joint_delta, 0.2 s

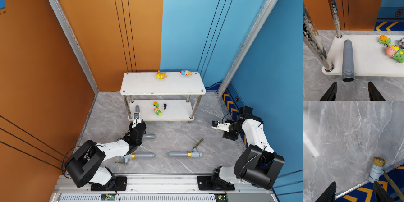R joints -27 80 61 -58 -9 -96, 260 -406 127, 26 3 -96, 91 -35 23, 61. L joints -40 83 30 26 -39 -18, 345 148 130, 93 3 -36, 3 -100 -1, 50. Camera -124 53 893, 65 1 -76, 0 -100 -1

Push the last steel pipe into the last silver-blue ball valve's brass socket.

R479599566482517527501 L515529519505485498499
